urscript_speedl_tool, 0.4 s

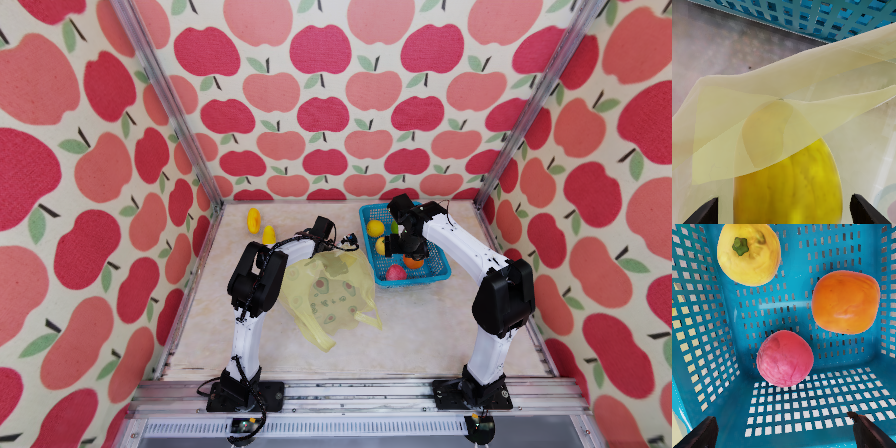R 207 736 481, 2 98 18, 100 -1 -4, 83. L 12 863 534, 51 84 21, 41 -2 -91, 81. Camera 891, -1 77 64, 100 1 0

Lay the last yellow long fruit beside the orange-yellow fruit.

speedl(in_tool([0.000, -0.001, 0.001, 0.01, 0.01, -0.01]), a=5) # right
rq_move(27) # right
speedl(in_tool([0.001, 0.001, 0.000, 0.01, 0.00, 0.00]), a=5) # left
rq_move(38) # left
